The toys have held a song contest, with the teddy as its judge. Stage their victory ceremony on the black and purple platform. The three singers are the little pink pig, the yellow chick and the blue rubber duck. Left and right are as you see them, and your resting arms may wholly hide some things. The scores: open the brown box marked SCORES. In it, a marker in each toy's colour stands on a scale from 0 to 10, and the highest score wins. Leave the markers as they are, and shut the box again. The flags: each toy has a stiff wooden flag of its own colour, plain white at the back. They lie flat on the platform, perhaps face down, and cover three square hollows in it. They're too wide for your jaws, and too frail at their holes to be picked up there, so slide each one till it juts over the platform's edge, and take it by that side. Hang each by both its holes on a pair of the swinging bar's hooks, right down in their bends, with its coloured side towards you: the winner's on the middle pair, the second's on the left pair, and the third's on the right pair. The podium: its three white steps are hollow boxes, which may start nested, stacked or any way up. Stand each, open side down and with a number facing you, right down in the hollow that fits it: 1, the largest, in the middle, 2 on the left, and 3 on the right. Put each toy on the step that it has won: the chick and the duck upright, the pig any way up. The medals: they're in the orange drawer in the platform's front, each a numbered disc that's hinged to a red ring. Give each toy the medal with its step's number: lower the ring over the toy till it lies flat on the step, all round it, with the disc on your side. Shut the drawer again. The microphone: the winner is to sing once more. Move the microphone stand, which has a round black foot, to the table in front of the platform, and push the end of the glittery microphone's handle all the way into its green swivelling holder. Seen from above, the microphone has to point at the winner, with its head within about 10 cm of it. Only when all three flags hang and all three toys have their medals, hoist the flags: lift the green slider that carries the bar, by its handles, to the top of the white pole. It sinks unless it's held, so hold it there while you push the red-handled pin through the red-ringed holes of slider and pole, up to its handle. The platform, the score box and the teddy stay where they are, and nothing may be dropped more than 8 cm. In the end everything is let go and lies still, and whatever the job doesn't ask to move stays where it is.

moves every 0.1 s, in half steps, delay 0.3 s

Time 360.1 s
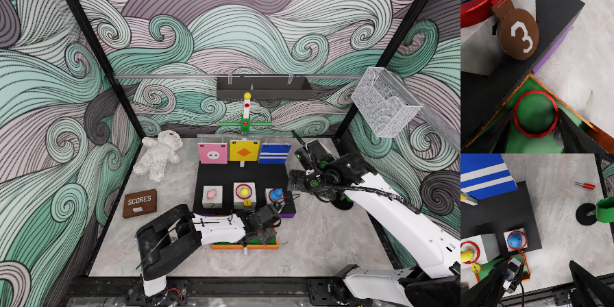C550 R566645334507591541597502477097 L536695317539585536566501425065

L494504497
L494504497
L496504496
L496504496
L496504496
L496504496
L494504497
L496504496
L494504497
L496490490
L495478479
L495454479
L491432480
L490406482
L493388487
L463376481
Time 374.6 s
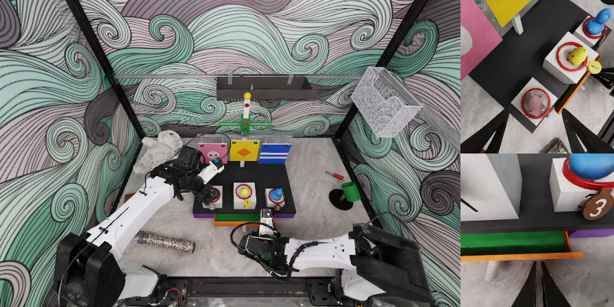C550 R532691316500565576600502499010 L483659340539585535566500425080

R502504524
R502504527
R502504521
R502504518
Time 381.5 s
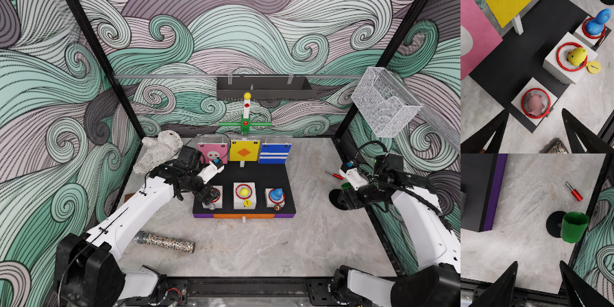C550 R610659331496595532595493531069 L483659340539585535566500425080

R550528537479470505505
R514540508485478507500
R487532485489486509500
R484522485493490510500
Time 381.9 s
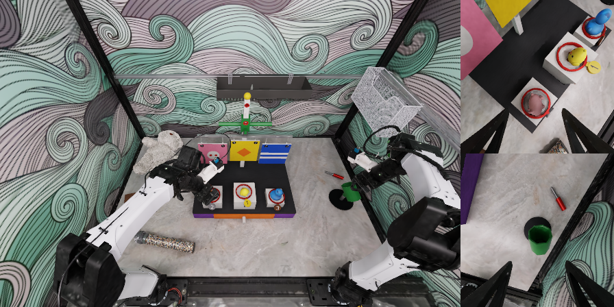C550 R628659347495598521588494547084 L483659340539585535566500425080

R486518489495492509500
R486518489496494510500
R484518490496494510500
R484516490496496510500
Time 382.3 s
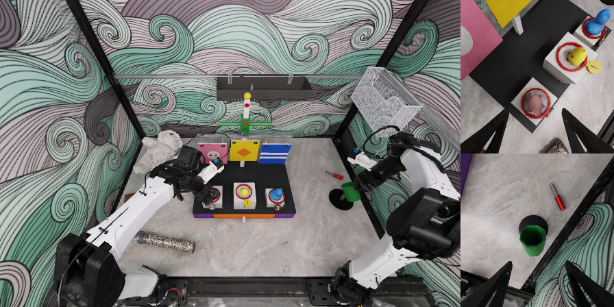C550 R630661347495598517586496551084 L483659340539585535566500425080

R486514492496496510500
R487514493496496510500
R487514493496496510500
R487514493496496510500
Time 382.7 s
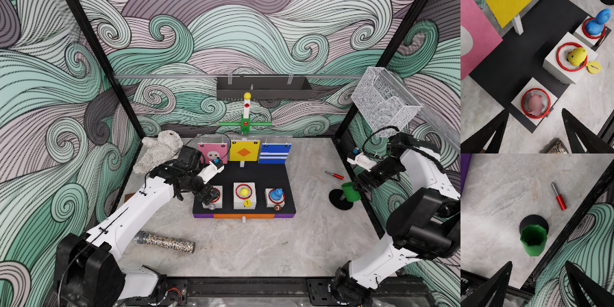C550 R629662347495598517585496552084 L483659340539585535566500425080

R487514493496496510500
R487514493496496510500
R486514495496496510500
R486512495497498509500
R489512495497498509500
R491508497499500507500
R493506499
R493506499
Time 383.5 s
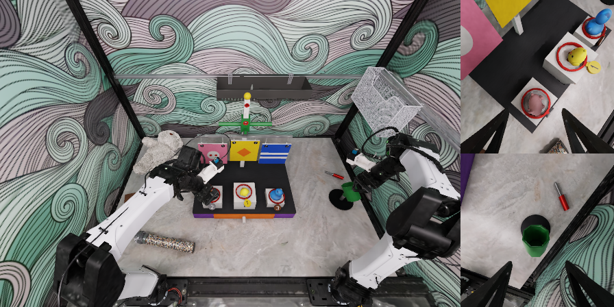C550 R629663347493599515584498553084 L483659340539585535566500425080

R494506497
R494506497
R494506497
R494506497
R494506497
R496504499
hold
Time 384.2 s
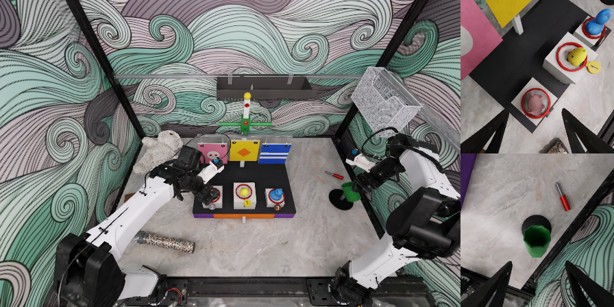C550 R628663346492598515584499554084 L483659340539585535566500425080

hold
hold
hold
R499514501
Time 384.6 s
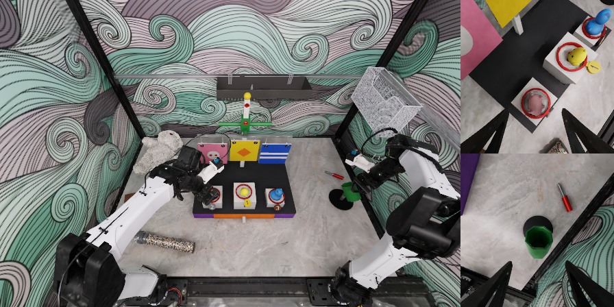C550 R627663346490598515584500554084 L483659340539585535566500425080

R497526503500504500500
R494534506
R496536513501506499500
R498532520504506496500
R499534521506506497500
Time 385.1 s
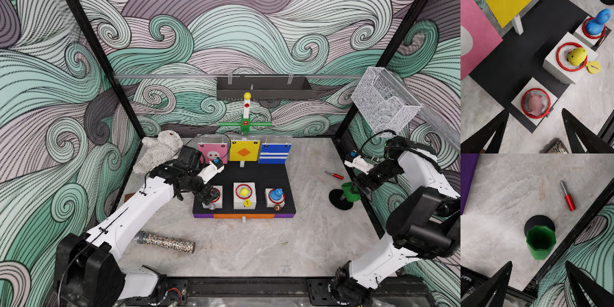C550 R627666345489598514584502553084 L483659340539585535566500425080

R499522518504504496500
R499520518504502496500
R498518520504500496500
R496522516
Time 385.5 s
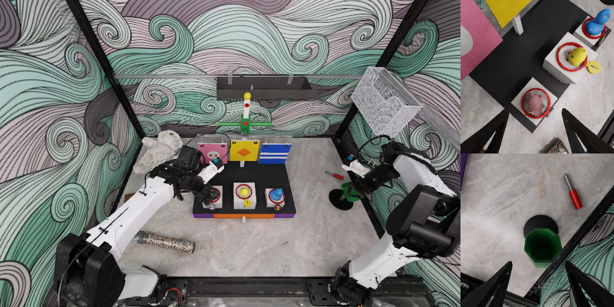C550 R627672345489598513586503551084 L483659340539585535566500425080

R496516516
R496514516
R496512516
R496516513
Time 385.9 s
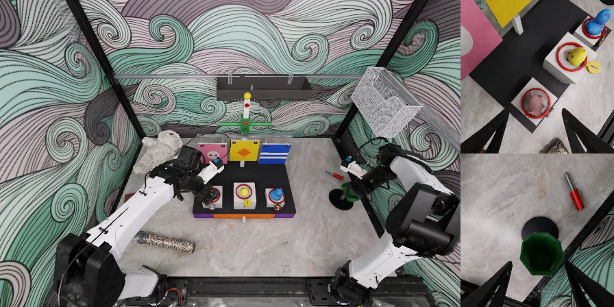C550 R627675346489598514586502551084 L483659340539585535566500425080

R496520513
R496514513
R496508513
R497502511
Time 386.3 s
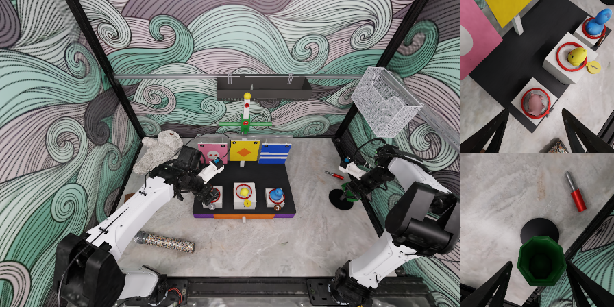C550 R627677347489598514586502551084 L483659340539585535566500425080

R496500510
R499500507
R499500504
R499500504
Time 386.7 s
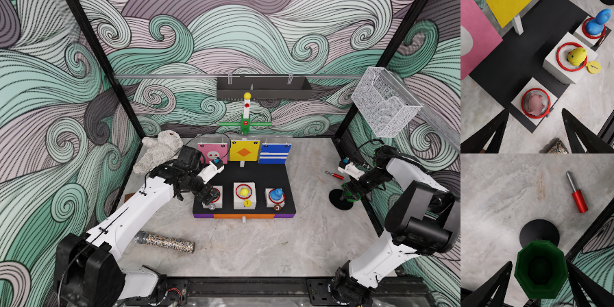C550 R626678347489598514586502551084 L483659340539585535566500425080

R499500504
R499500504
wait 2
R501502501500502497460
R504500498500502497460
R503500500501502499460
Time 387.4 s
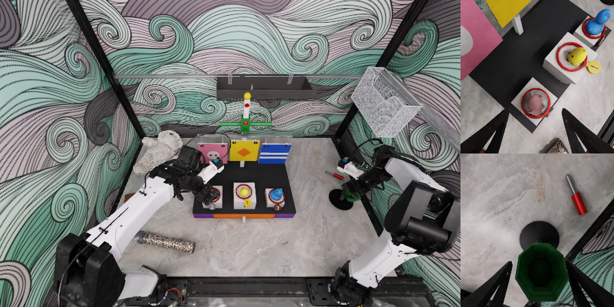C550 R626678348490598515586501551084 L483659340539585535566500425080

R501500499500500500460
R500500497500500500460
R500500497500500500460
hold
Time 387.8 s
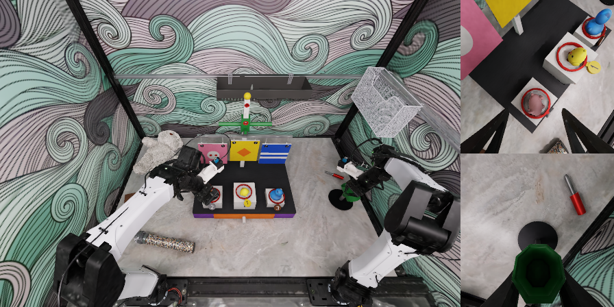C550 R626678349491598515586500551051 L483659340539585535566500425080

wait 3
R500478497
R500458497
R490440488
R483424481
R465420470506504497490
R451414462510506496490
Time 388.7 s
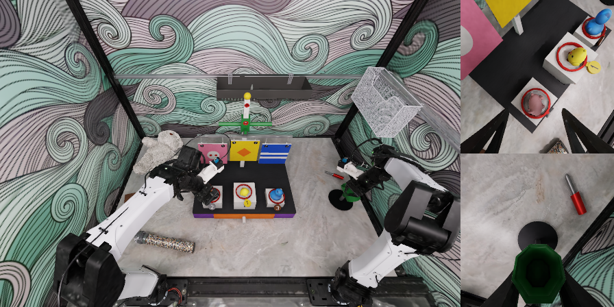C550 R626678348490599514586502551051 L483659340539585535566500425080

R439420451513506495490
R449438455507506498490
R454452453506508500490
R452456454506508500490
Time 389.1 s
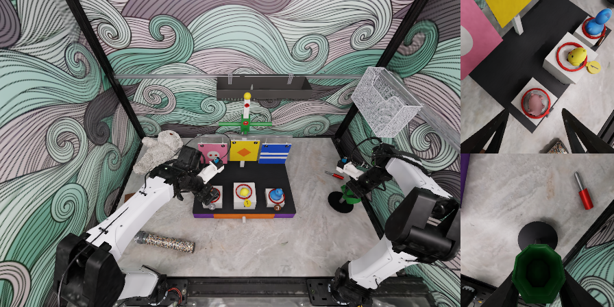C550 R622673344490599512587503550051 L483659340539585535566500425080

R445452448507508498490
R454450462508506497490
R452450460508508497490
R451456456507510498490
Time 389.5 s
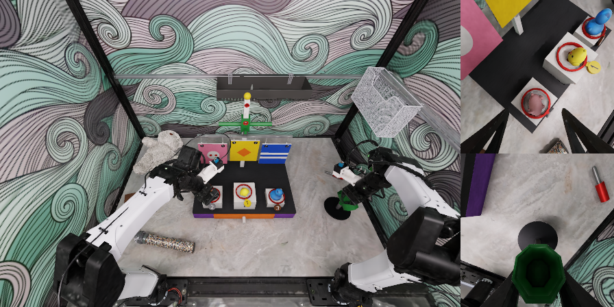C550 R611668333490599511588503548051 L483659340539585535566500425080

R442458445507510498490
R455460457506510500490
R454462459506510500490
R450468460506512500490
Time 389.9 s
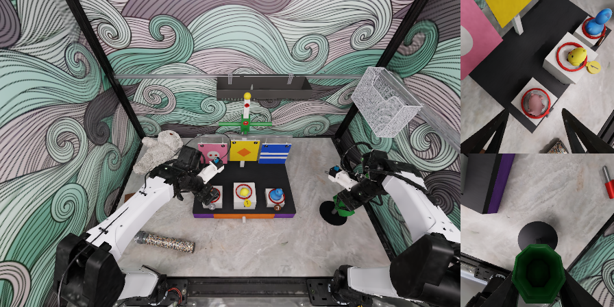C550 R603664326491599513589502546051 L483659340539585535566500425080

R435470452506510500490
R452470463506510500490
R454472467506514500490
R450478469506516500490
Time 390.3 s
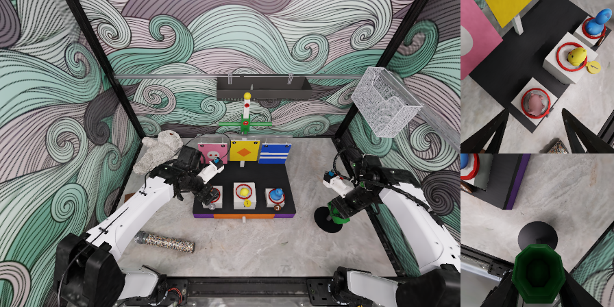C550 R594661318492599513589502545051 L483659340539585535566500425080

R434480462506514500490
R451478473507514501490
R453480477507518501490
R447484480508520500490
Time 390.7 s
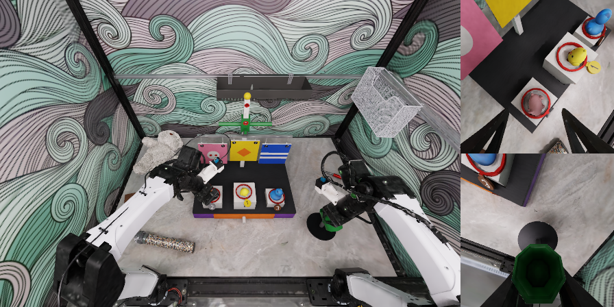C550 R586659312493599513590501544051 L483659340539585535566500425080

R429488473508516500490
R423488474509520503490
R425490481509524503490
R423494488510526504490
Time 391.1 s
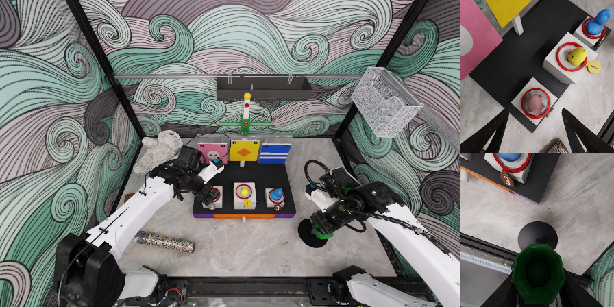C550 R574659305494599512590500543051 L483659340539585535566500425080

R445494500510524504490
R439494506511522505490
R429494507513522507490
R412498502513518507490
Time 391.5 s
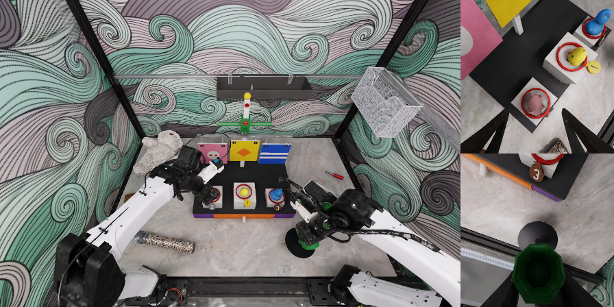C550 R561661298495599511591500541051 L483659340539585535566500425080

R424490508513516510490
R420484512514518514490
R413480511514516514490
R398482505516514512490
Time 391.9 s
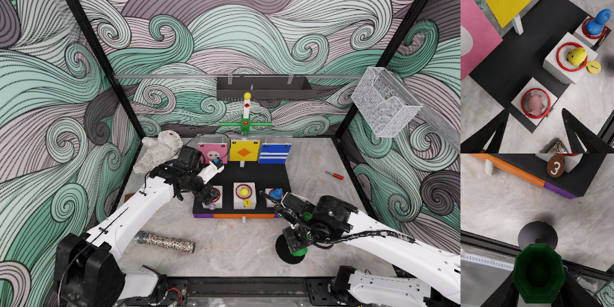C550 R552665295499600510593497537051 L483659340539585535566500425080

R412482508514512514490
R420484512514514514490
R428482512513514512490
R427484510513512512490
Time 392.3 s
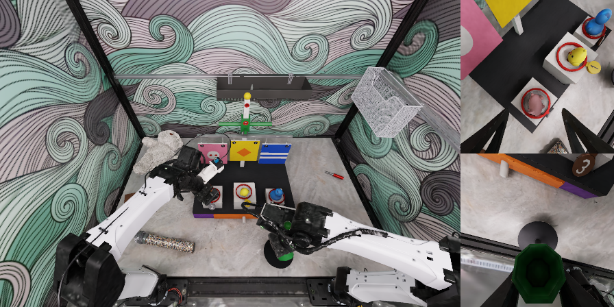C550 R543667292500599511594496533051 L483659340539585535566500425080

R432482510512508514490
R451486514512508514490
R465488519510506512490
R474492519512504511490
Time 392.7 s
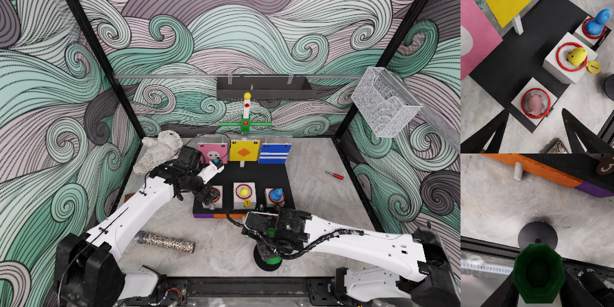C550 R533670290501599512596496529051 L483659340539585535566500425080

R479490519510502510490
R485496516510502507490
R486498514509502505490
R486502514509500505490
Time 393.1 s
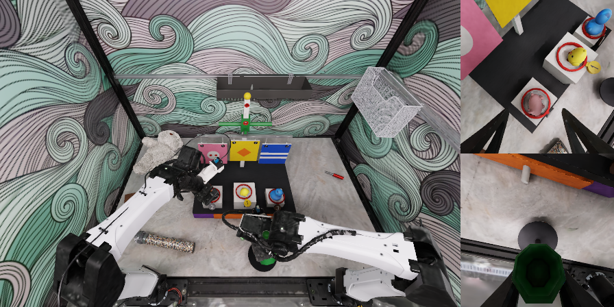C550 R529671290498599512596498527051 L483659340539585535566500425080

R486502514509500505490
R485498516510500507490
R483490515510500507490
R482486516510500507490
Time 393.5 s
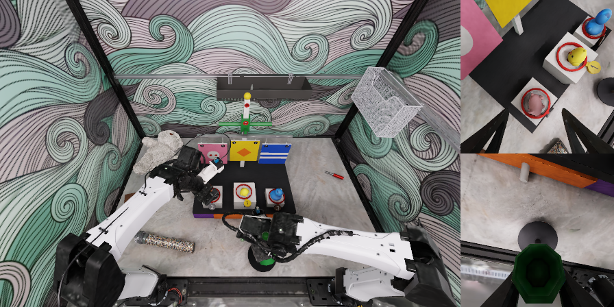C550 R529674290498599513596498526051 L483659340539585535566500425080

R483484515510500507490
R485484516509500505490
R486484514509500505490
R486484514509500505490
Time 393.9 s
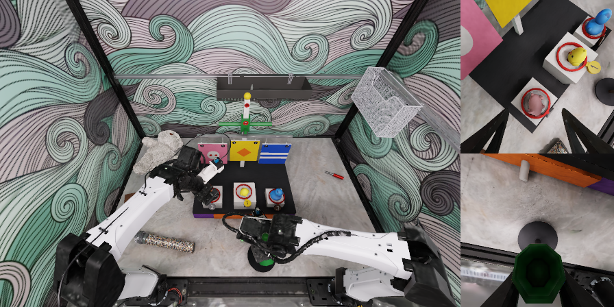C550 R529675290498599513596499526051 L483659340539585535566500425080

R486482514509500505490
R486482514509500505490
R486482514509500505490
R486482514509500505490
R486482514509500505490
R488482513509500505490
R486484512507500507490
R486484509504500507490
R489486506503500506490
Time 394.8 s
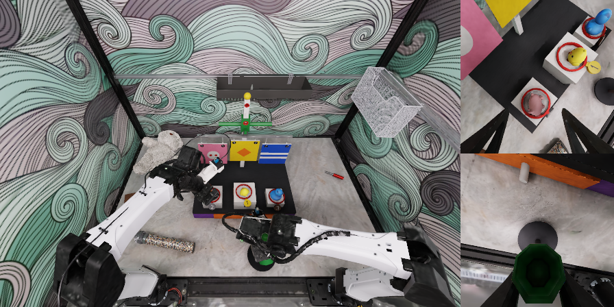C550 R529676291498599514596498526051 L483659340539585535566500425080

R489486506503500506490
R489486506503500506490
R489486506503500506490
R489486506503500506490
R489486506503500506490
R490488504
R494492503
R499494501
